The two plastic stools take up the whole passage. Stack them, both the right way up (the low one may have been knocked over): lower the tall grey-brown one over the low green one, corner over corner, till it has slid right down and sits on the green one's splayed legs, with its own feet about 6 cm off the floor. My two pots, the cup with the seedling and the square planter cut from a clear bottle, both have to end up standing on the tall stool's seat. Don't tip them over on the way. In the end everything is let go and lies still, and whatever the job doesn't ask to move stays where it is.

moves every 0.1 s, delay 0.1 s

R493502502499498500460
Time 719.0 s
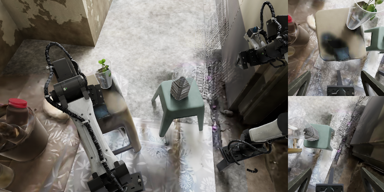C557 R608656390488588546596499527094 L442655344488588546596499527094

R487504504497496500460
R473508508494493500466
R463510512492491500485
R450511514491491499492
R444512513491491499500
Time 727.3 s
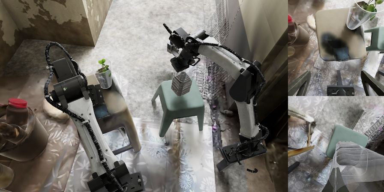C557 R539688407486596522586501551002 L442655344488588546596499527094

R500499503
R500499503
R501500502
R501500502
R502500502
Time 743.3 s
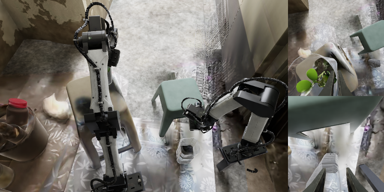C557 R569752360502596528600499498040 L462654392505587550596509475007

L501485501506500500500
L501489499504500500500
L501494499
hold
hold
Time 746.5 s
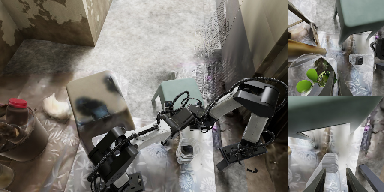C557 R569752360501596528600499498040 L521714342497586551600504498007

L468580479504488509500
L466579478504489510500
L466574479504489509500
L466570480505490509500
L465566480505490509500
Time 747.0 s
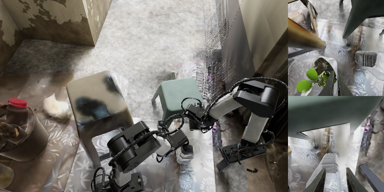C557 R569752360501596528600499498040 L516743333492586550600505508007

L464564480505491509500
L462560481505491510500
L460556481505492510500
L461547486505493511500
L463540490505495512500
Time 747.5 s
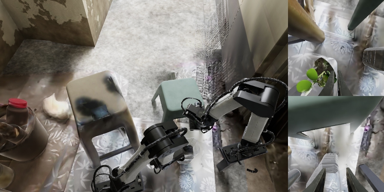C557 R569752360501596528600499498040 L514768326490587549599503515007

L465528495505496512500
L467520497505497513500
L465511495504498514500
L461507493503498516500
L456506490502498518500
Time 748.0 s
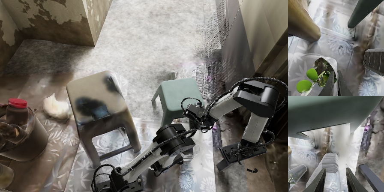C557 R569752360501596528600499498040 L516777327494586551598497518007

L454506489501499519500
L453506489501499519500
L453506489501499520500
L457505489501499518500
L465501492501499515500
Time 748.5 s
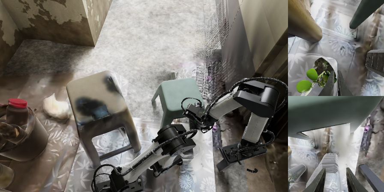C557 R569752360501596528600499498040 L514778327490585552598500519007

L473499494500499511500
L482498497500499508500
L489499498500500505500
L494500499
L497501499
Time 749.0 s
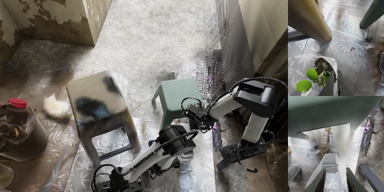C557 R569752360501596528600499498040 L507778325481583553598510519007

L498501499
hold
hold
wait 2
L500504499
L500508499
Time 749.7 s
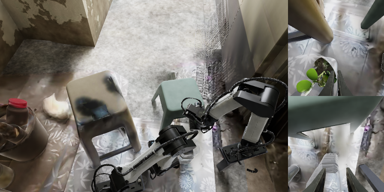C557 R569752360501596528600499498040 L506778325480582553598511519007

L501510500
L506509502
L512505506501500495500
L515503507502500494500
L516501508502500494526
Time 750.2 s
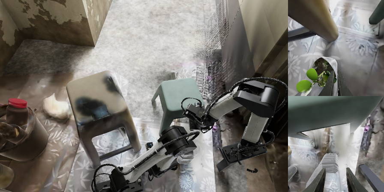C557 R569752360501596528600499498040 L502781323476583551597516519007

L515501507502500494526
L514501506501500495516
L514502505501500494500
L513502503500500495500
L510502502500500495500
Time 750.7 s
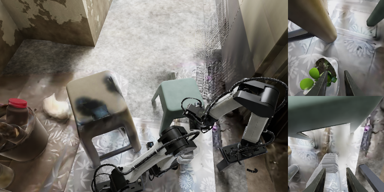C557 R569752360501596528600499498040 L503781324477582552597515519032

L507502501500500497500
L504502499
L502502498
L501502498
L500502498
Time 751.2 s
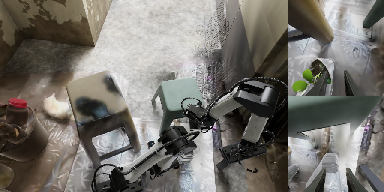C557 R569752360501596528600499498040 L505781325480582554597512520032

L500501498
L499501498
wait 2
L500493498
L500485496
L503474496
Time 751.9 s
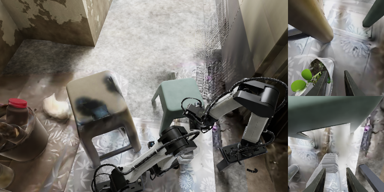C557 R569752360501596528600499498040 L506781325480583553597511520032

L505465494
L503460493
L499460491
L491455492498500503500
L485450494498500504500
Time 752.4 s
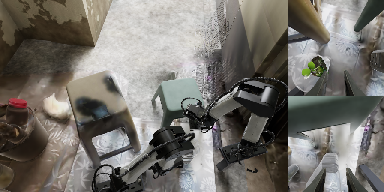C557 R569752360501596528600499498040 L510769324484582554598507519032

L481448498498500503540
L477449501497500504540
L474451503497500505524
L471452503496501506505
L469451502496503507500
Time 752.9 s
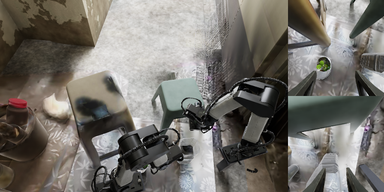C557 R569752360501596528600499498040 L508747327488582555598501521073

L468451501495504507500
L467447502495504506500
L468443503495504506500
L470434507495505504500
L471429508496505502500
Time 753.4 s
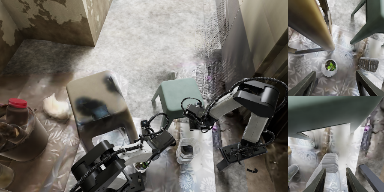C557 R569752360501596528600499498040 L499726331488582555597499523075

R495499501500500500536 L465431505495506501500
R488497502500499501536 L462436501494506501500
R478494503499497501518 L460447496494506499500
R474494502498495500500 L462455493494507498500
R469495500496493499500 L465466489495508496500
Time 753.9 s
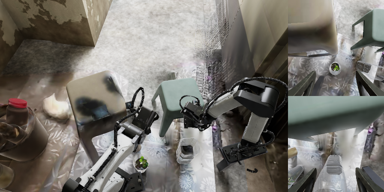C557 R563749363497595531600503499075 L484699337489584554596496527075

R467498497494492497500 L470472489496508494500
R462499496493490497500 L474478488498508493500
R456499495492488497500 L477480489499509492500
R453502494492486498500 L479483490501509492500
R453506494491485498500 L480484492503509491500
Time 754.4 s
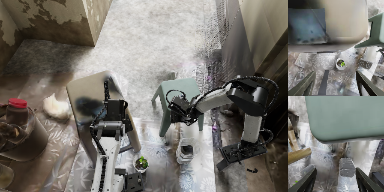C557 R543744368490595531599508507075 L467693334492588546594492532075

R456511493491485498500 L481487492504509492500
R457514493491486498500 L481488493505509492500
R459518493491486500500 L481491494505509492500
R458521493491486501500 L479493494505508492500
R459526496491486503500 L477497494505508492500
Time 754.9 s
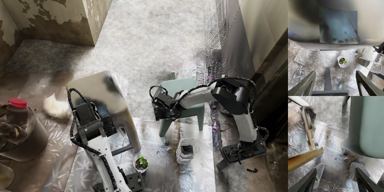C557 R522744373482595526597513520075 L453692329499590544591482537075

R457529498491486505500 L475498493505508492500
R459533503490487508500 L471501492506507492500
R459535509490489511500 L468502491507506493500
R460535515490491515500 L464507489507505493500
R461534521490492517500 L461510489506505492500
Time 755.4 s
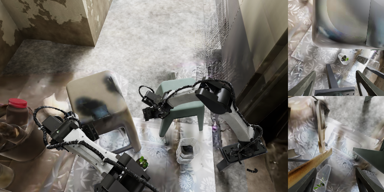C557 R506754376472595516593522530075 L437699323510591541586471542075

R462533522490493519500 L458512489506504492500
R462533522490493521500 L456514490506503493500
R463533520490493522500 L456516490507502493500
R464533520490493522500 L455519491507501492500
R466530516490494521500 L453523494507500491500
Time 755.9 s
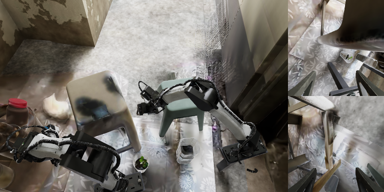C557 R495767389454588507586543528075 L418710315523589540579459546075

R469526512491494520500 L453526496507500491500
R473523504492494517500 L455530500508499490500
R475522497493494515500 L458532503508499490500
R479521491494495512500 L464536510510498488500
R482522487494496510500 L470538515511498487500
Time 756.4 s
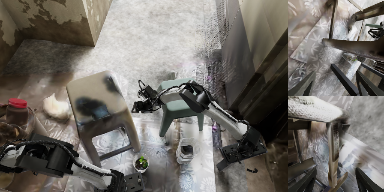C557 R486776396439579501577558527075 L397728313534584542571448547075

R485520483494497508500 L480542526513498486500
R487518481495497507500 L488545533514499484500
R490513482496497506500 L500546544516500484500
R490509483496497506500 L507546553518501485500
R492508485496497505500 L516543562519502486500
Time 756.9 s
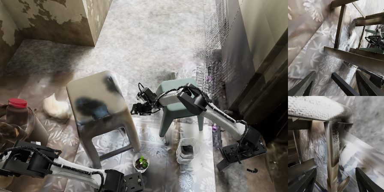C557 R483781395436577500574562526075 L388753321546573550561433543075

R495509486496497504500 L515543565520501488500
R496510487496497503500 L512541563520500489500
R496510487496496503500 L509540561520498490500
R497509488497497503500 L511532555517497491500
R497506491498498502500 L514523551514497491500
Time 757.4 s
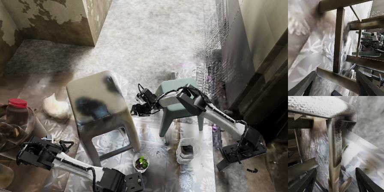C557 R482782393434575498573564525075 L394778342557558559553420527075

R497500496 L513509543511497492500
R498498499 L509502536508496495500
L505494524506496495500
L502492515505496496500
R502500501 L502491509505496495500
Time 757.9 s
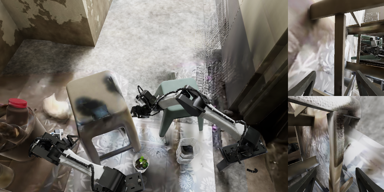C557 R481783391433574496571566526075 L398785354559552562550416521075

R502501501 L502491507505497496500
R502501501 L503491506504497496500
L503491506504497496500
R502501501 L503492505503498496500
L500492505503499498500
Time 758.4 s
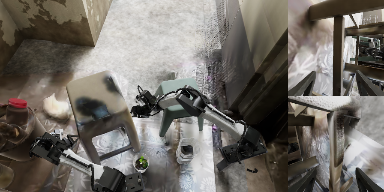C557 R481783391433574496571566526075 L399785355559549564548415521075

L499493504
R502501501 L499495503
L500496501
L500497501
L499497500
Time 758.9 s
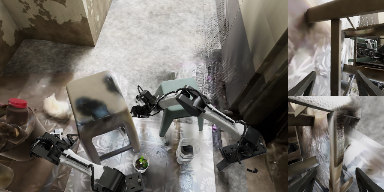C557 R481783391433574496571566526075 L399784356559546566546414519075

L499497500
L499498500
hold
hold
R497503497499499499500 L501503503500499501500
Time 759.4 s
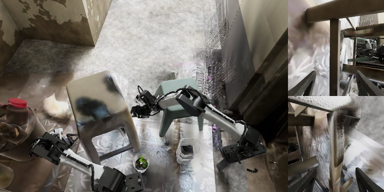C557 R481783391433574496571566526075 L399783356559546566546413520075

R493506495 L502505506
R490510491 L505508511
R486514487500498500500 L505509516
R487517481 L506511518
R488518479 L506511519501497501500
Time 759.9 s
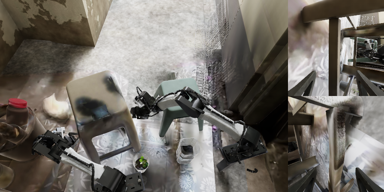C557 R479785389433574495570566526075 L401785359560547565546413520075

R489516481 L506512518501497501500
R488514485 L505512518501497501500
R486510490502502502500 L501510517501497502500
R485506494503502503500 L501509514501497501500
R486501499504502504500 L500508508501497501500
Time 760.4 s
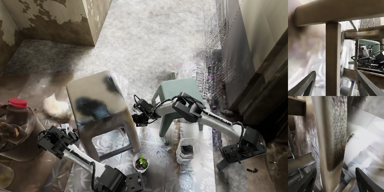C557 R478793380436576490572564526075 L405787366560547565547414520075

R488497504504501504500 L499507504501497500500
R489495506504501504500 L499506501501497500500
R490496506504501504500 L499506501
R490496506504501504500 L499506500
R491496506504501503500 L499505500
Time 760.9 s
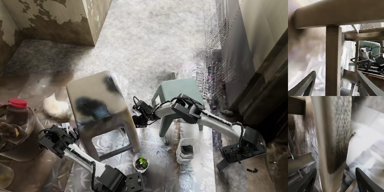C557 R477794379435576491572565526075 L405788367559547565546414520075

R492497505503501503500 L500505500
R494498503 L499504500
R497499500 L499502500
hold
hold
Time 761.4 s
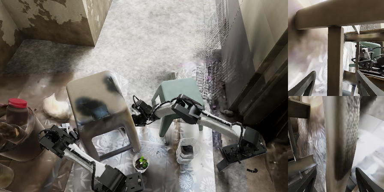C557 R475792380433574494570566527075 L405789367558547567546414520075

hold
R502501499
R502501499
R502501499
R502502499
R502502499
R502501499
R502501499
R502502499
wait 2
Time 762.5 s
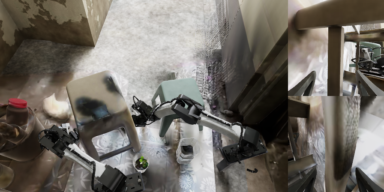C557 R475793380433574494570566527075 L405789367558547567546414520075

R500500500500500500460 L500500499500500500460
R500499500500500500460 L500500499500500500460
R500499500500500500460 L501500500500500500460
R500499500500500500464 L500500500500500500464
R498497501500500501475 L501497501501500499474
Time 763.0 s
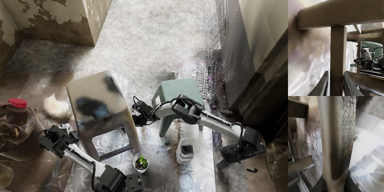C557 R476794380434575495571565527024 L405790367557548566548415521026

R496496500500499501480 L501496501501500498477
R496496500500499501479 L501496501501500498477
R496496500500499501479 L501496501501500498477
R496491500 L501492501
R496487500 L501487501
R496478500 L501478501
R497470500 L501470501
R496459500 L500459502
R493449503 L497449506
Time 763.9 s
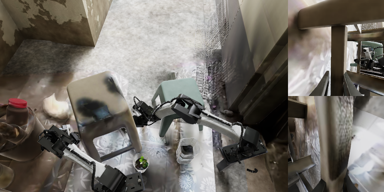C557 R477794379435576494572564528022 L406790365558548566547414521025

R488444505 L493445510
R485441508500501504490 L489443513
R482444511501501506490 L487448516504498500490
R482449512502501506490 L487454516505498500490
R483454512502500506490 L487460516505498499490
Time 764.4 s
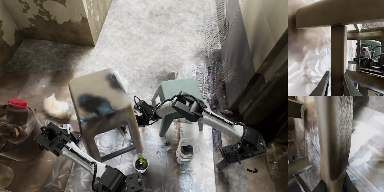C557 R479789377437578493574562526022 L408784363559551563548415524025

R484456511502500506490 L488464515505498499490
R484457511502501506490 L488464515505498499490
R484457511502500506490 L488464515505498499490
R483458511502500506490 L488465515506498499490
R482462510502500506490 L488468514506498500490
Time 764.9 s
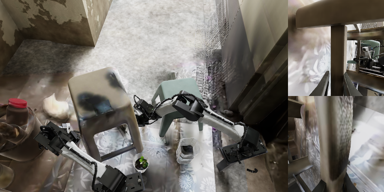C557 R479787377438578493574562526022 L408782364559551563547415524025

R484470507502500506490 L490476512506498500490
R487479505502499505490 L493486509505498499490
R491487503501499504490 L497496505504497498490
R493491501500499504490 L498500503502498498490
R493492501500499504490 L498501502502498498490
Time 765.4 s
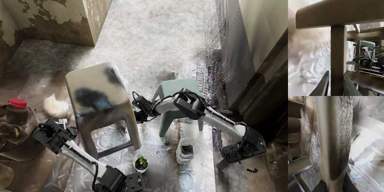C557 R477780380436577495573563526022 L405775367558549565548415521025

R493493500500499504490 L499502502
R493493500500499504490 L499502501
R493493500500498504490 L500502502
R494494501500499503490 L500503501
R494494500500498503490 L501503501
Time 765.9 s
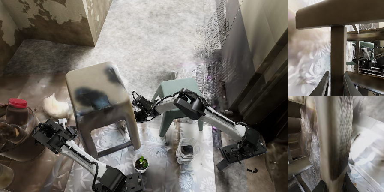C557 R476780380436577495573563526022 L405774367558548565548415521025

R494494499500498503490 L501504500
R494495500500498503490 L502504500
R495495499500498503490 L502505499
R496496499500498503490 L502506499
R496496499 L503506498
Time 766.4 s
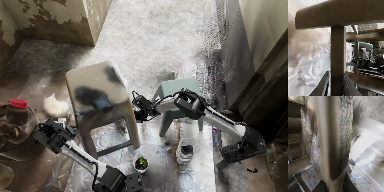C557 R476780380436576495573563526022 L405773368558547567547414520025

R496497499 L503506498
R496497499 L502507498
R496497499 L502507498
R496497499 L502507497
R496497499 L502506497
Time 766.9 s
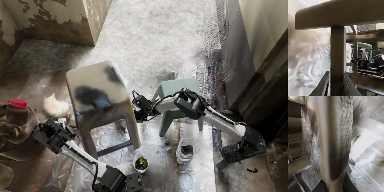C557 R476780381436576495573563525022 L405773368558546567545413520025

R496497499 L502505497
R496497499 L502505497
R496497499 L501505497
R496491499 L501499497
R496485499 L502493497
R496474499 L502482497
R496463499 L502470498
R495445500 L501452499
R493428503502500503490 L497434502500501503490
